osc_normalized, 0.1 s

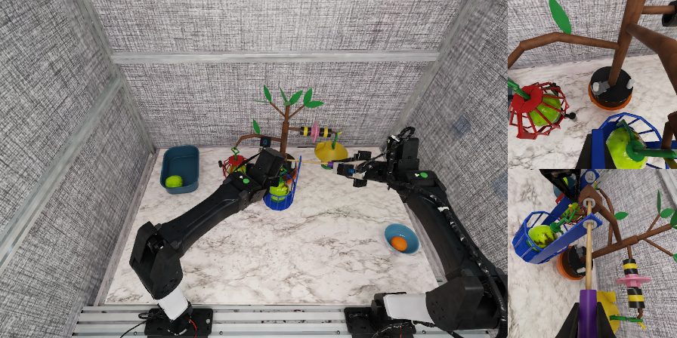R 367 -178 317, 57 70 -43, 67 -10 73, 16. L 402 38 268, 83 -12 -55, -14 -99 0, 4. Camera -123 70 887, 64 0 -77, 0 -100 -1

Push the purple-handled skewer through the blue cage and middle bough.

[0.002, 0.016, 0.001, 0.000, 0.000, 0.000, 1.00, 0.000, 0.000, 0.000, 0.000, 0.000, 0.000, 1.00]
